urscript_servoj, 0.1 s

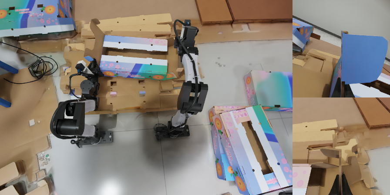R joints -10 97 81 -19 -1 -2, 498 -314 248, 82 -12 -56, -14 -99 1, 3. L joints -7 84 19 74 -2 -24, 389 193 232, 98 -7 16, -13 -90 41, 3. Camera -151 -29 1017, 36 -6 -93, -8 -100 3
servoj([-0.1718, 1.6892, 1.4204, -0.3313, -0.0097, -0.0302]) # right
rq_move(247) # right
servoj([-0.1148, 1.4696, 0.3257, 1.2974, -0.0418, -0.4212]) # left
rq_move(246) # left

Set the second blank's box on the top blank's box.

servoj([-0.0821, 1.6679, 1.4472, -0.3632, 0.1454, -0.0547]) # right
rq_move(255) # right
servoj([-0.1148, 1.4696, 0.3257, 1.2975, -0.0426, -0.4208]) # left
rq_move(255) # left
